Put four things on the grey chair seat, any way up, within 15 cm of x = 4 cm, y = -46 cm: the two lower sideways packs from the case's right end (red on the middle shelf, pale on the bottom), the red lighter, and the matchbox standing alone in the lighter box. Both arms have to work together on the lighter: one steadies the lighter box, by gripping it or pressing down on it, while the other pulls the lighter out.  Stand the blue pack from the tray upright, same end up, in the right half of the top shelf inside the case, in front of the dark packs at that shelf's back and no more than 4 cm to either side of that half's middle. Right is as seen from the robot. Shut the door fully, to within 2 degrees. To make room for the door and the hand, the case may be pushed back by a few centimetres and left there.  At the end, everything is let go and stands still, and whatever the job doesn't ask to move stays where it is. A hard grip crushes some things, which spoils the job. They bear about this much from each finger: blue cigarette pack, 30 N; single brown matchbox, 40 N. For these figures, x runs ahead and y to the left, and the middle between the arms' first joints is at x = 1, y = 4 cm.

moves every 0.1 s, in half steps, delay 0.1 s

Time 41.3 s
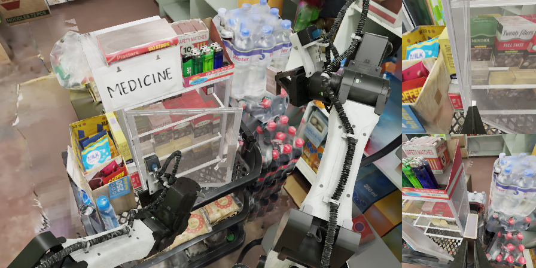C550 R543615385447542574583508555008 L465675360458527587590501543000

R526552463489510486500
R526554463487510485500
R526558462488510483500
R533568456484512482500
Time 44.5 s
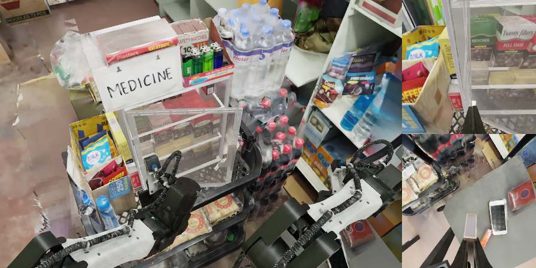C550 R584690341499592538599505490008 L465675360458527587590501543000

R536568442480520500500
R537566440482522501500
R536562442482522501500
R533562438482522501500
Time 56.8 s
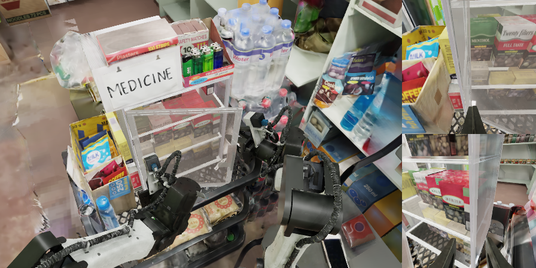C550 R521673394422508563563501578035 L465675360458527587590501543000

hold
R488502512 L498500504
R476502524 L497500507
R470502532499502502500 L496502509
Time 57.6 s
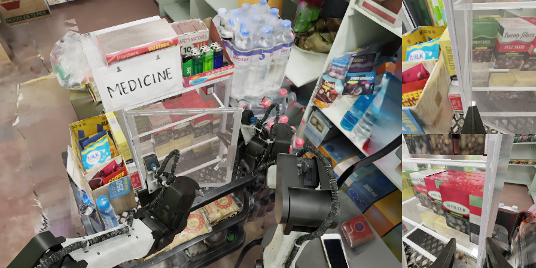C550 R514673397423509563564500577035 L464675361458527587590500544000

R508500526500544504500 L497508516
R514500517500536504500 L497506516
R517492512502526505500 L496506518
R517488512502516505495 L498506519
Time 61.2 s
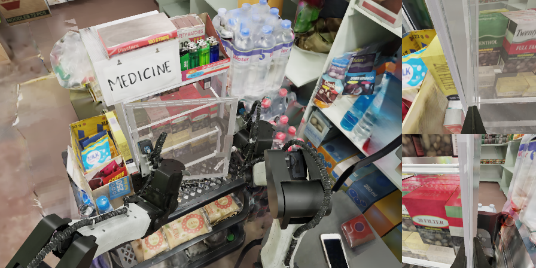C550 R513673409444508582583501556007 L458677373457529585590506543000

R467502515498484499500 L491482533508500493500
R466504513498484499500 L491482533508500493500
R466504511498484499500 L491482533510500493500
R466504511498484499500 L491482533510500493500
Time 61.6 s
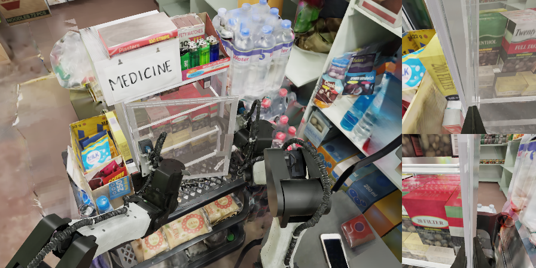C550 R513673410444508582583501556006 L458677373457529586590506543000

R466504511498484499500 L489482533510500493500
R466504511498484499500 L489482533508500493500
R466504511498484499500 L490482531510500493500
R465504510498484499500 L490482531510500493500
R466504511498484499500 L489482533510500493500
R485502500498482499500 L505482513510500493500
R503502488498478499500 L518482495510500492500
R503502488498478499540 L532482477509500491500
R495502487498476499540 L543482460508500493500
R498504481498486499531 L545484439502502492500
R498506475499494497509 L536486426494502495500
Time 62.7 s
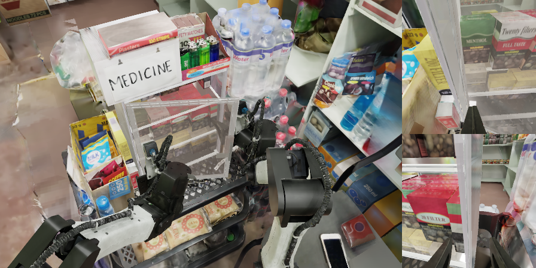C550 R513673409440507579580501560047 L464677370461529587592503540000

R503506469499500497505 L524488414481504493514
R508504468501502498500 L518498409471506496505
R507500479 L504506429474504499500
R509498484503504499500 L504510438469508497507
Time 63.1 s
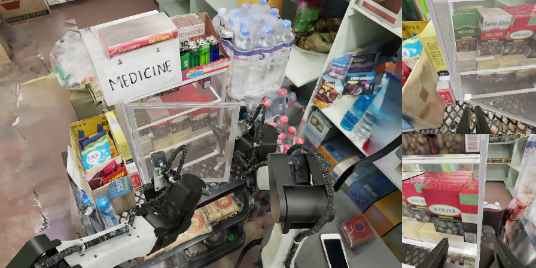C550 R513674404439508579579502561054 L471674359467535587594501535004

R511500485503506499500 L508514444466512493513
R512498488503506499500 L512510450468514492507
R512498488503508499500 L511512457469518490531
R513498491503508499500 L506520463469518490531
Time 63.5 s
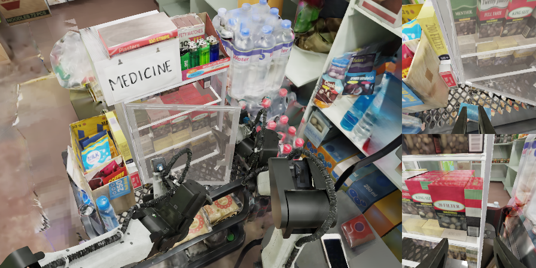C550 R514674401441508580580502559054 L472676353472548583595503530021

R512500488502508501500 L506522468468518492516
R511498494 L503516475477514494500
R508500497 L498514481480512495536
R503502497 L493512486482510496536
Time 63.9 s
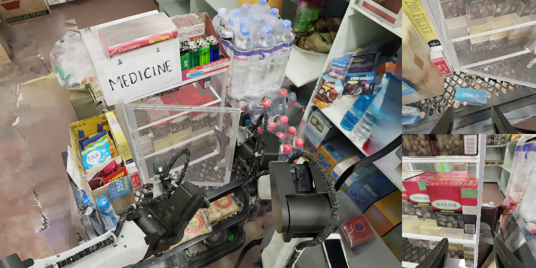C550 R516673400445507583583501555054 L474680349481558579598502521052

R502502496 L491512487480512495519
R500502496 L490516484479514497500
R500502496 L492516483479514497500
R499504497 L492512483483512499500
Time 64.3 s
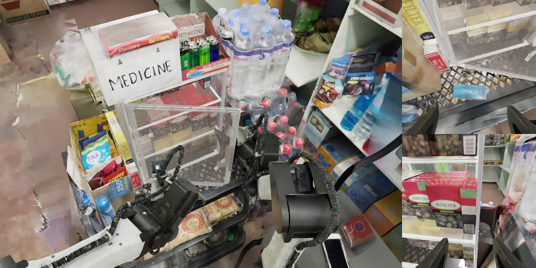C550 R516673400445506583584501555054 L474681348487565575598499517080

R499504497 L492510483488508503500
R499504497 L491506485491506505500
R499504497 L491504487494504504500
R497502497 L490502489494504504500
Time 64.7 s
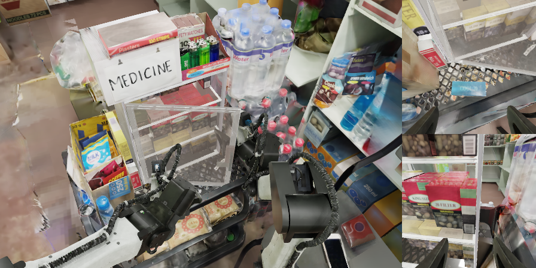C550 R516673400445506583584501555054 L474683348490567573599499515080

R497504497 L490502489494504504500
R499504497 L489502491494502504500
R499504497 L490504493
R497504497 L494504495
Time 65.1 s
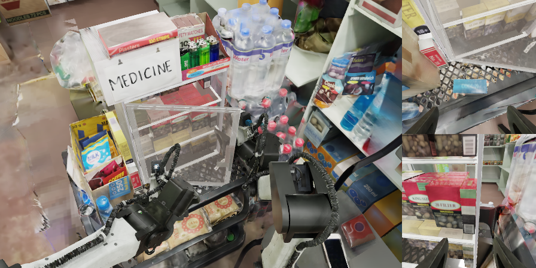C550 R516673400445506583584501555054 L474682347490569572599500513080

R497504497 L496502498
R497504497
R497504497
R497504497
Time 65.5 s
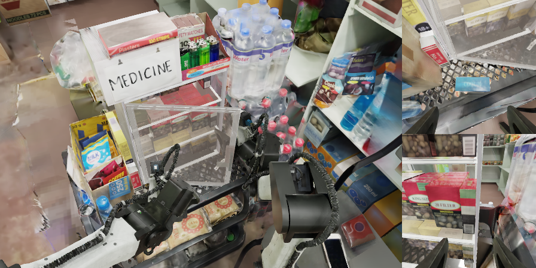C550 R516673400445506583584501555054 L473683346490570571599501513080

R497504497
R489504515
R480504533
R480502533
R478502547
R477500551
R477500555
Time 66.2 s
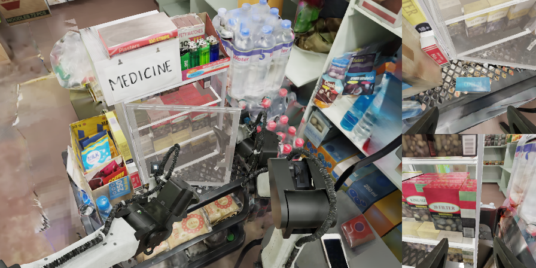C550 R514673403444506582583501556054 L473683346490570571599501513080

R485504546
R490506542498506499500
R491510540496506498500
R490510542496506498500
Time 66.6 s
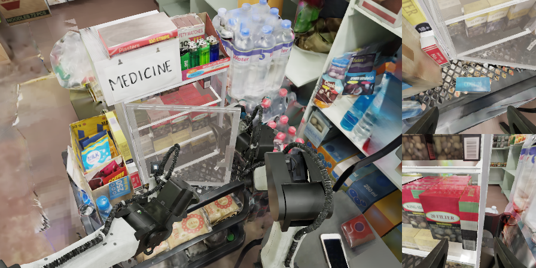C550 R512672406442505581581500558054 L473683346490570571599501513080

R491506544496508498500
R491510544496508498500
R491512544495510497500
R495516540494510499500
